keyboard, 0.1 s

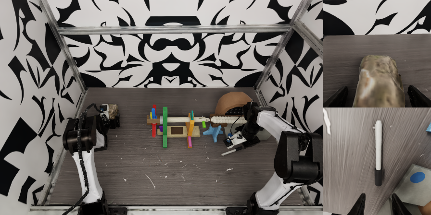R 393 816 433, 4 100 1, -32 1 95, 38. L -300 855 644, 7 28 96, 100 0 -7, 89. Camera 882, 0 78 63, 100 0 0

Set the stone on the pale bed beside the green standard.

L> x2
